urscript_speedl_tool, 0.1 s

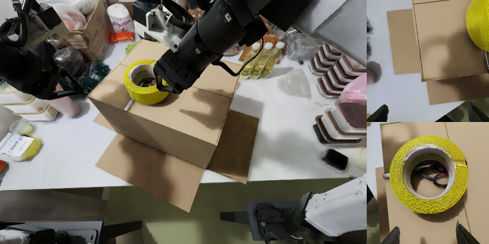R -32 235 253, -51 81 30, 52 0 86, 58. L -265 242 250, 25 88 41, 86 -1 -51, 83. Camera 542, -1 86 52, 100 1 0

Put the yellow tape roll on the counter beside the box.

speedl(in_tool([0.086, -0.050, 0.051, 0.07, 0.05, -0.16]), a=5) # right
rq_move(96) # right
speedl(in_tool([0.003, -0.001, 0.000, 0.00, 0.00, 0.00]), a=5) # left
rq_move(26) # left
